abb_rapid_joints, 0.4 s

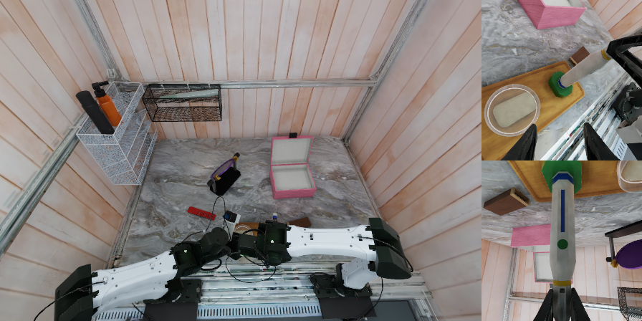R joints 79 92 69 -69 50 -88, 182 -62 170, 74 -17 -65, 22 98 -1, 16. L joints -64 50 21 -4 -4 -39, 143 45 127, 43 -71 -55, -51 -70 50, 46. Camera -115 59 895, 63 -1 -78, -3 -100 -1
T_ROB_R: MoveAbsJ [78.5,92.1,69.1,-68.7,50.4,-88.3], vmax, fine, tool0;
T_ROB_R: g_MoveTo 16.2;
T_ROB_L: MoveAbsJ [-63.8,50.0,20.6,-3.9,-4.4,-39.3], vmax, fine, tool0;
T_ROB_L: g_MoveTo 46.4;

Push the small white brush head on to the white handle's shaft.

T_ROB_R: MoveAbsJ [78.6,91.8,70.2,-70.2,50.9,-88.1], vmax, fine, tool0;
T_ROB_R: g_MoveTo 0.0;
